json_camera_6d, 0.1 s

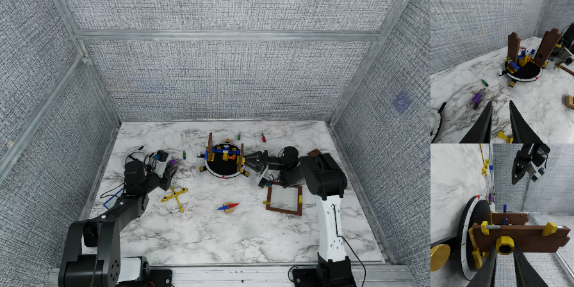R 128 73 970, -99 -10 7, 1 -60 -80, 25. L -165 93 885, 53 -37 76, 82 45 -35, 28. Camera 885, 0 -63 -78
{"right": {"position": [0.128, 0.073, 0.970], "rotation": [-0.119, 0.796, -0.593, 0.007, -0.597, -0.803], "gripper": 0.025}, "left": {"position": [-0.165, 0.093, 0.885], "rotation": [0.214, -0.814, -0.541, 0.820, 0.451, -0.353], "gripper": 0.028}}

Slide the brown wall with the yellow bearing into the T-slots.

{"right": {"position": [0.128, 0.066, 0.976], "rotation": [-0.128, 0.785, -0.606, 0.004, -0.611, -0.792], "gripper": 0.011}, "left": {"position": [-0.165, 0.093, 0.885], "rotation": [0.214, -0.815, -0.539, 0.820, 0.450, -0.354], "gripper": 0.029}}
